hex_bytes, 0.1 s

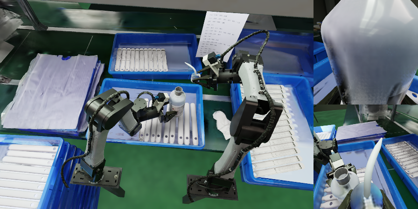R 175 583 500, -92 33 22, 25 4 97, 36. L 95 738 451, 94 5 34, 34 -8 -94, 70. Camera 874, 1 85 53, 100 -2 0

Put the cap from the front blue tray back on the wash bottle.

8027C78487FC807812FFF800800800800800800AC4
